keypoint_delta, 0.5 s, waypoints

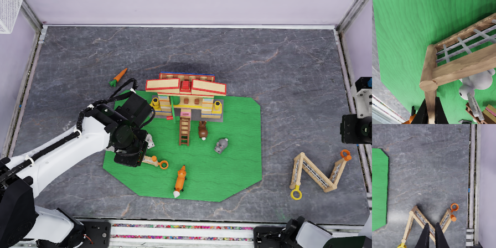R 389 665 258, 1 91 41, 100 0 -2, 9. L -147 800 225, 15 99 -5, 26 1 97, 8. Camera 863, -2 93 38, 100 2 0

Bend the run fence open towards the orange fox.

R500500500495500500504500500 L499499495497499496502500510
